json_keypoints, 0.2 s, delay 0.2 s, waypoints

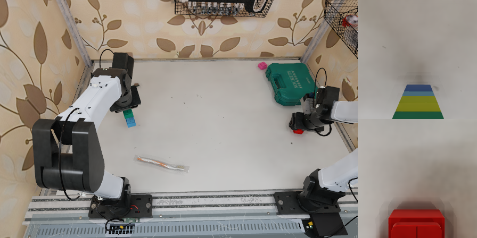R 307 -389 16, 41 -8 -91, -16 -99 1, 60. L 319 305 150, 40 14 -90, 33 -94 0, 31. Camera -175 122 748, 58 -1 -81, -2 -100 0
{"right": {"points": [257.6, -380.2, 125.3, 313.7, -349.7, 16.1, 300.8, -428.9, 16.8]}, "left": {"points": [270.5, 287.5, 258.5, 327.2, 280.5, 150.0, 310.4, 328.9, 150.2]}}

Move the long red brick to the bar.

{"right": {"points": [258.0, -380.0, 124.7, 310.7, -370.6, 15.7, 304.6, -407.7, 16.0]}, "left": {"points": [271.5, 287.5, 259.2, 323.1, 295.3, 150.6, 316.6, 314.2, 150.7]}}
